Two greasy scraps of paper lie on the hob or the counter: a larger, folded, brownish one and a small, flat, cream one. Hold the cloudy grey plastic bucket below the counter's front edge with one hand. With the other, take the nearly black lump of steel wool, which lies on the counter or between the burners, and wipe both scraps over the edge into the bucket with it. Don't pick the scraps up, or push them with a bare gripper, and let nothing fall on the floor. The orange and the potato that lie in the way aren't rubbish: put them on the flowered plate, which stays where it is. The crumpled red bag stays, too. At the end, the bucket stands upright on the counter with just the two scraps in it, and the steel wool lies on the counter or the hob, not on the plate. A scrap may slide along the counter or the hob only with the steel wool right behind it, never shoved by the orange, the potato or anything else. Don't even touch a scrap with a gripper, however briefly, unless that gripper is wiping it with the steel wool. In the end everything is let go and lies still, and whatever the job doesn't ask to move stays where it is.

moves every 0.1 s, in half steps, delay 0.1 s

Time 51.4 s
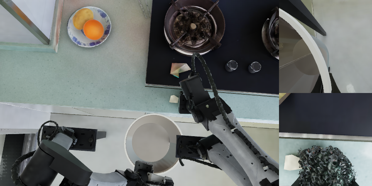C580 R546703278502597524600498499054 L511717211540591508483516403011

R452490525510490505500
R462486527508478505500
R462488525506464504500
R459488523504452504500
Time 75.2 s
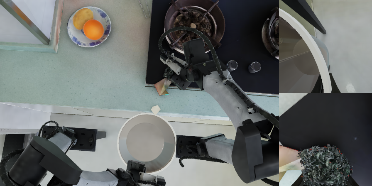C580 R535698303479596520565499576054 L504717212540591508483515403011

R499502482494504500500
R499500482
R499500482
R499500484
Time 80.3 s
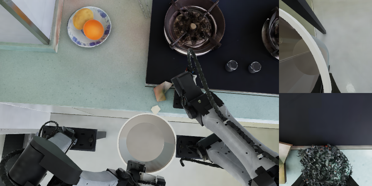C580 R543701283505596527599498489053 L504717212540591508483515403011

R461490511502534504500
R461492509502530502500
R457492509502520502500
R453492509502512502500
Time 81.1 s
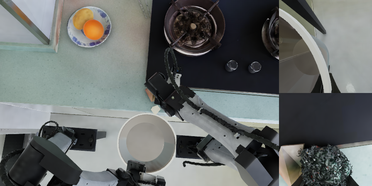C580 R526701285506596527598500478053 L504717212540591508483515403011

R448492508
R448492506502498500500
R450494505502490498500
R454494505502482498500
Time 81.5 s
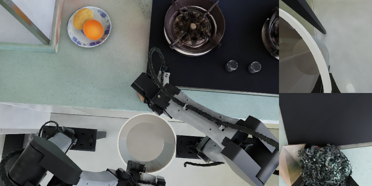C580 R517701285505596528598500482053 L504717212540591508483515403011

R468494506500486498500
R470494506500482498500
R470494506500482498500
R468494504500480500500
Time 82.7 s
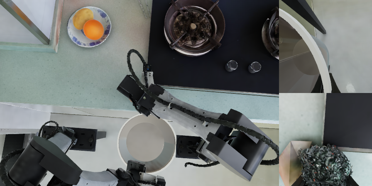C580 R507701286501596529600499500053 L504717212540591508483515403011

R488496501498494502500
R490496499
R490496499
R492496499
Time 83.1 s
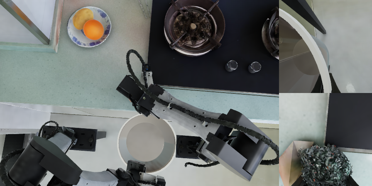C580 R507701286501596529600499501053 L504717212540591508483515403011

R492496501
R494498500
hold
hold
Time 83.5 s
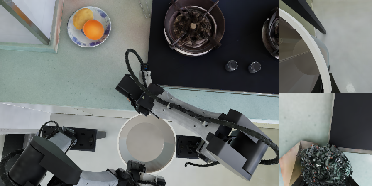C580 R505701286499596529600500503053 L504717212540591508483515403011

hold
hold
R510492499500494500500
R518484499500486500500
R528478496500474500500
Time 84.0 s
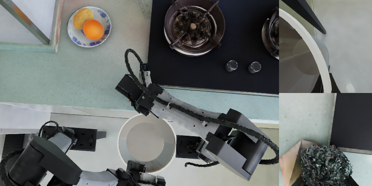C580 R505701286498596528600500506053 L504717212540591508483515403011

R536474494500464500500
R536482492500456498500
R527490490500450498500
R521498489498446498500
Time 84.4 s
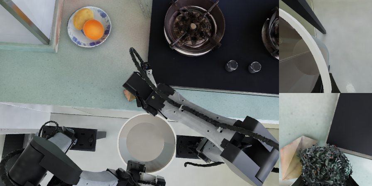C580 R509697286493596528597500524053 L504717212540591508483515403011

R517500489500444498500
R511498491500442502500
R507496491502442502500
R506496494502440504500
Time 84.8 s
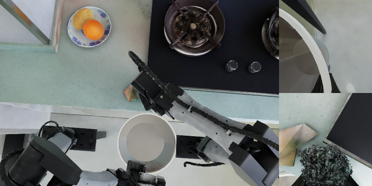C580 R512698284488597523588499548053 L504717212540591508483515403011

R506496494502440504500
R507498491502440504500
R507496491502442506500
R505496490502440506500
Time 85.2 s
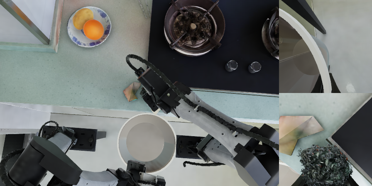C580 R514698284483597519571499570053 L504717212540591508483515403011

R505496490500440506500
R505498488500440506500
R507498483500440504500
R509500481498440504500
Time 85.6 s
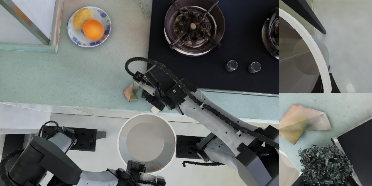C580 R514697285477596514550499587053 L504717212540591508483515403011

R509502479498442502500
R509506481498450504500
R507510479496456504500
R505516482496468502500
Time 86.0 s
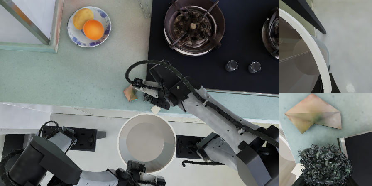C580 R515697284474596509527498596053 L504717212540591508483515403011

R505522480494478502500
R505524480494486502500
R505526482494490502500
R501520488496492504500
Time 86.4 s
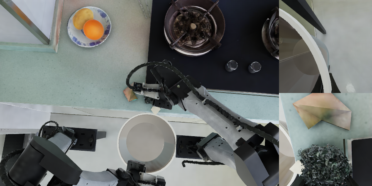C580 R516700282474596506518499598053 L504717212540591508483515403011

R499514490496496504500
R499508492496498504500
R501506492496500504500
R501508490494500504500
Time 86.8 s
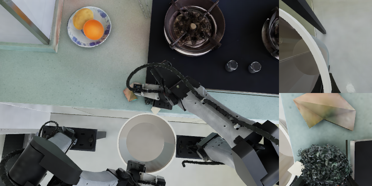C580 R516701282474596506516498599053 L504717212540591508483515403011

R501508490494500504500
R501506490
R502504494
R502502494
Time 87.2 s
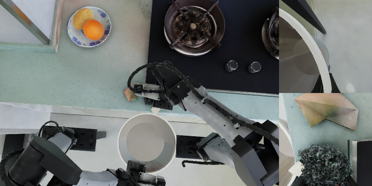C580 R516701282472596504516500599053 L504717212540591508483515403011

R502502496
R502502496
R502502498
hold
R501502486
R498502474
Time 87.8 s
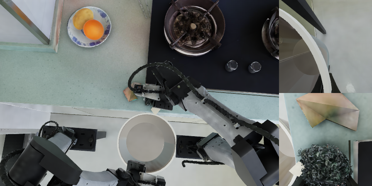C580 R516702281471596504516501599053 L504717212540591508483515403011

R495502458
R494502444
R496502440
R500504444498506494500
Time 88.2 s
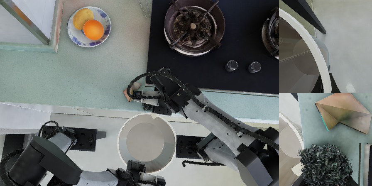C580 R514701274469595504512500599053 L504717212540591508483515403011

R505502462500508494500
R506502468500510494500
R508502471500510494500
R506502470500508494500
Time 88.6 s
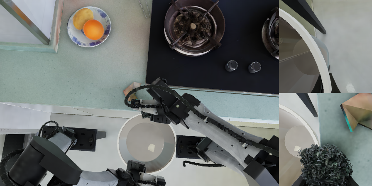C580 R513701268469595503513501599053 L504717212540591508483515403011

R506502478500508494500
R507502481502508494500
R509500483502508494500
R507500483502506494500
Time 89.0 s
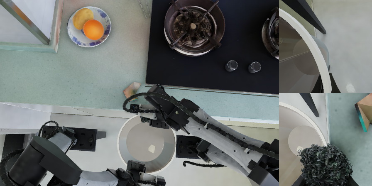C580 R513702264471596502514502599053 L504717212540591508483515403011

R503494488504506498500
R499492490506506500500
R500492496506506500500
R498492502506506500500
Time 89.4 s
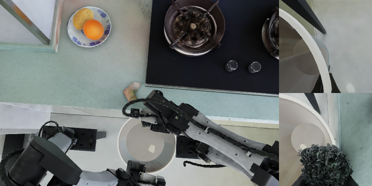C580 R513703260472596501514503599053 L504717212540591508483515403011

R499492508506506500500
R499492508506504500500
R499492508506504500500
R499492508506504500500
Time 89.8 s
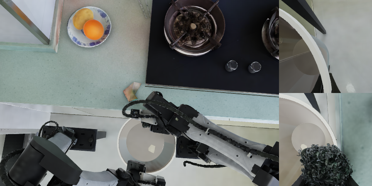C580 R513703260473596502515503599053 L504717212540591508483515403011

R499492508
R498492506
R498494504
R496496502
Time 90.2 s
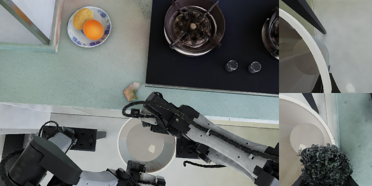C580 R514702261473596504517501599053 L504717212540591508483515403011

R496496502
R496496502
R496496502
R496496502
R496498502
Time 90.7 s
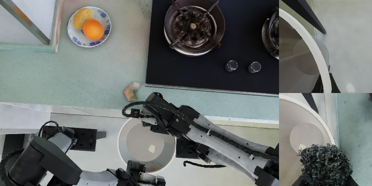C580 R513702261473596504517500599053 L504717212540591508483515403011

hold
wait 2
R498478504
R496458506
R488440525500496502500 L491500493
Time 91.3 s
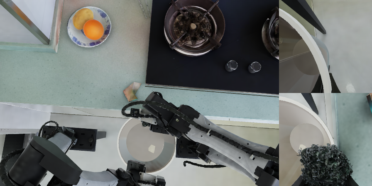C580 R512699262473596505517500599053 L504717212540591508483515403011

R485436537498494500500 L481500487500498500490
R487446539496492496500 L475500486
R483474545494484494500 L459500493502494500490
R479498550491480493500 L450500503504490500490
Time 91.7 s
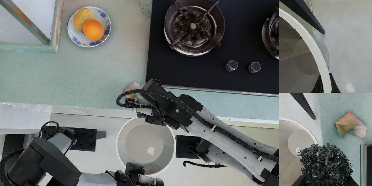C580 R507688271470595507516497599053 L502717209540591506483514403011

R474510560492478495500 L443498512504488500490
R481510539494480496500 L459498513504490500490
R475506542496480500500 L471498522504490500490
R471506548496478500500 L482500527504492500490
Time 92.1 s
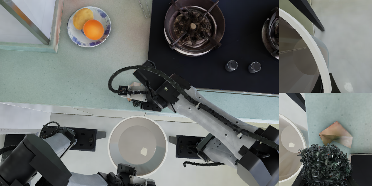C580 R504688280473596504509499600053 L495717209539592507486514402011

R462508567496478500500 L480500531504494500490
R473510548496482500500 L484500527504494500490
R475510544496482500500 L491500519504496498490
R473510546494480500500 L497500514504496498490
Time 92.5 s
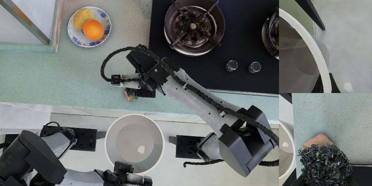C580 R498688290472596503501498600053 L493717211539592508486514402011

R464510565494480500500 L497500512504496500490
R477514546492484501500 L499500512
R479520540492482499500 L499500512
R480524533490480499500 L499500510
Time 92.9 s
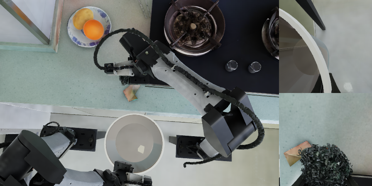C580 R492688301471596502495497600053 L493717212539592508487515402011

R477526542492482499500 L497500510
R488540527492486499500 L496500506
R499546508490490497500 L496500504
R502550496490492499500
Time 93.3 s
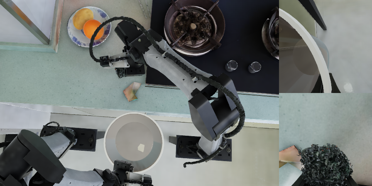C580 R489692308472596499488497599053 L492717213539591510488516402011

R498544498492496501500
R498538498494496502500
R500538496494498500500
R504542494492498501500
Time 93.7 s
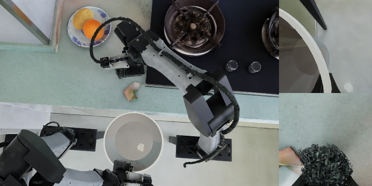C580 R488694309472596499487497599053 L492717213539591510488516402011

R505548490492498499500
R507548487490498499500
R507544487492498499500
R507538489492498499500
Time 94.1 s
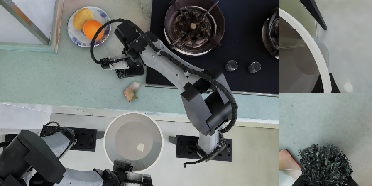C580 R488698309472596499487498599053 L492717213539591510488516402011

R507532489492498501500
R507530489492498499500
R507528487492498499500
R507528487490498499500
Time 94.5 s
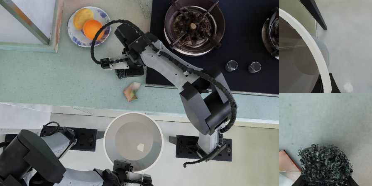C580 R488698309472596499487497599053 L492717213539591510488516402011

R507528487490498499500
R507524487492498499500
R505516490
R502504494
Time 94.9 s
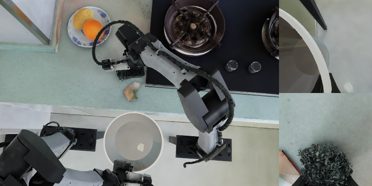C580 R489701308472596496487500599053 L492717213539591510488516402011

hold
hold
hold
R505500480
R507500461
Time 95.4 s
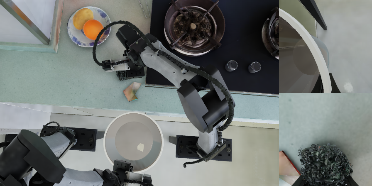C580 R489702308472596496486500599053 L492717213539591510488516402011

R512498443
R513498429
R511500423
R511500425
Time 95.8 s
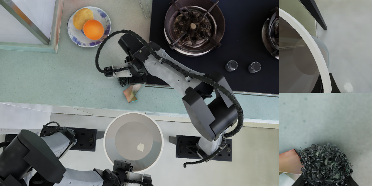C580 R490701299470595496485500599053 L492717213539591510488516402011

R513500427498504496500
R515500429498506494500
R515500429500506494500
R515500431500506494500
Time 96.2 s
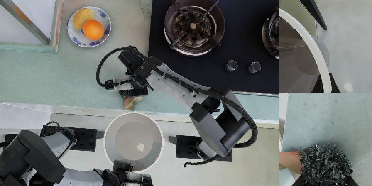C580 R491701288470595494484501599053 L492717213539591510488516402011

R515500433502506494500
R516500435502508494500
R516500435502508494500
R518500435502508494500
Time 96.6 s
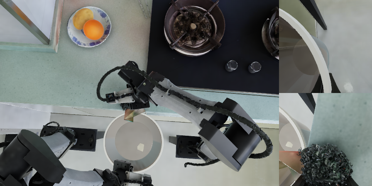C580 R492701276470595494483501599053 L492717213539591510488516402011

R518500437502508494500
R518500437504508496500
R515480453504510496500
R512460469504512496500
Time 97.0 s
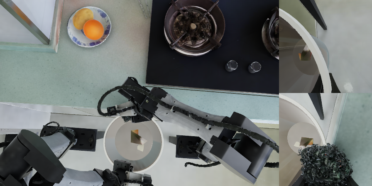C580 R494702265471595493483502598053 L492717213539591510488516402011

R524424500504516496500
R533392520506520500500
R554404532506520502500
R574436533506518500500
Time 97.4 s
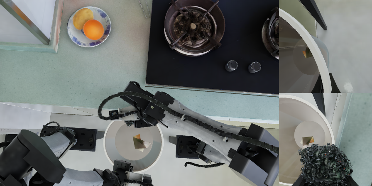C580 R498690266470595496490501599053 L492717213539591510488516402011

R596476523502514496500
R575494509500504494500
R571496507502502496500
R567490511
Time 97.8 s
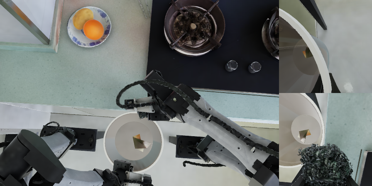C580 R511689270473596498498502600053 L492717213539591510488516402011

R581490514504502502500
R563488512
R561490508502498502500
R565492508502496502500
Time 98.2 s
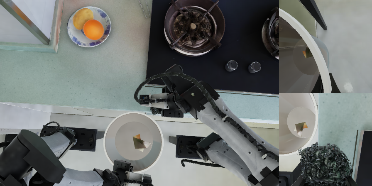C580 R522689273473596499502501600053 L492717213539591510488516402011

R581494512502500502500
R561492506
R558496504502494502500
R561500506502494502500
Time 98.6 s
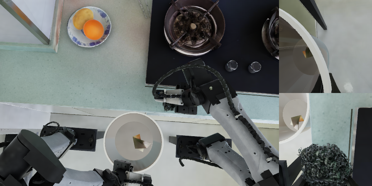C580 R534689276472596500506501600053 L492717213539591510488516402011

R571502509502500502500
R548500503
R530512496500492500500
R518524495500490500500
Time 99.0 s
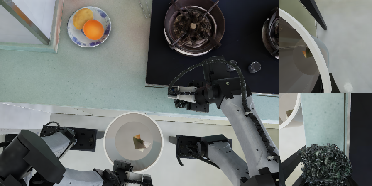C580 R544691278472596502510500600053 L492717213539591510488516402011

R518530497500494500500
R516524505
R509518511506496502500
R503514512506496502500
